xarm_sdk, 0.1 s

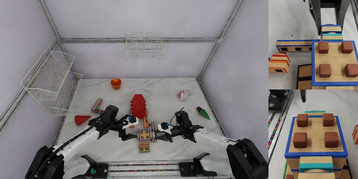R 164 -74 113, -5 93 -37, 100 5 -1, 31. L 188 52 149, 6 -84 -54, -100 -7 0, 87. Camera -127 62 878, 65 -1 -76, -2 -100 0
right.set_servo_cartesian([163.5, -73.6, 112.6, -177.8, -68.2, 90.9])
right.set_gripper_position(277)
left.set_servo_cartesian([188.1, 51.9, 149.4, -179.7, -57.3, -86.5])
left.set_gripper_position(785)

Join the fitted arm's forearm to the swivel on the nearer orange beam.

right.set_gripper_position(0)
left.set_servo_cartesian([197.2, 73.3, 152.5, -180.8, -57.6, -90.8])
left.set_gripper_position(425)
